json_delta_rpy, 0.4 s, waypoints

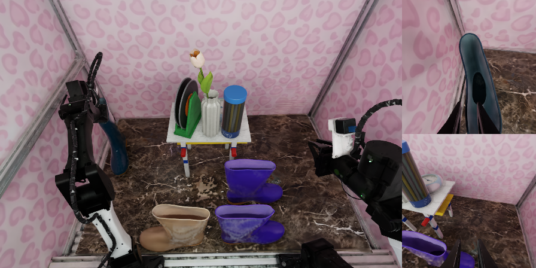R 229 -257 415, 92 19 -34, 20 -98 0, 21. L 499 479 285, 66 23 -72, 19 -97 -14, 21. Camera -119 55 892, 64 1 -77, -1 -100 -2

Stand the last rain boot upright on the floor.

{"right": {"position": {"x": 0.2, "y": 0.0, "z": 0.0}, "rotation": {"roll": 0.0, "pitch": -0.4, "yaw": -0.2}}, "left": {"position": {"x": 8.8, "y": 7.7, "z": 6.1}, "rotation": {"roll": 0.6, "pitch": -2.4, "yaw": 1.6}, "grip": 0.24}}
